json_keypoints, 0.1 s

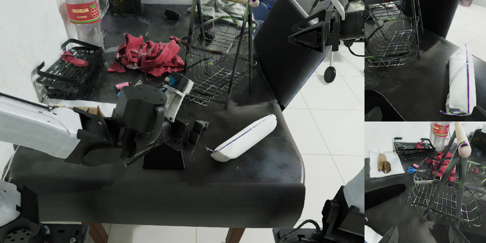R 391 -268 296, 38 86 -34, 92 -39 4, 55. L 233 -12 164, 74 -57 -36, -62 -79 -1, 95. Camera -184 -3 560, 71 1 -70, 2 -100 1
{"right": {"points": [346.2, -371.6, 337.4, 356.9, -253.8, 294.9, 426.0, -282.9, 297.8]}, "left": {"points": [144.7, 57.1, 206.6, 197.6, -56.9, 163.2, 268.4, 33.2, 164.0]}}

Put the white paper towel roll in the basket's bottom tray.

{"right": {"points": [332.2, -373.3, 328.8, 339.9, -253.8, 290.0, 410.1, -282.6, 289.5]}}
